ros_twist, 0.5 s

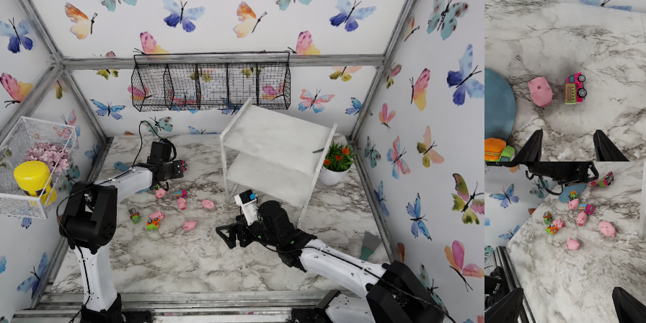R 239 -27 155, 42 79 -45, 62 -61 -49, 88. L 518 201 72, 66 -4 -75, 5 -99 10, 49. Camera -122 -61 893, 63 -1 -77, -1 -100 0

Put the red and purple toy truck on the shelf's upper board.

right_twist: {linear: {x: 0.000, y: 0.000, z: 0.000}, angular: {x: 0.00, y: 0.00, z: 0.00}}
right_gripper: {position: 0.088}
left_twist: {linear: {x: 0.023, y: -0.014, z: -0.004}, angular: {x: -0.01, y: 0.07, z: 0.00}}
left_gripper: {position: 0.045}
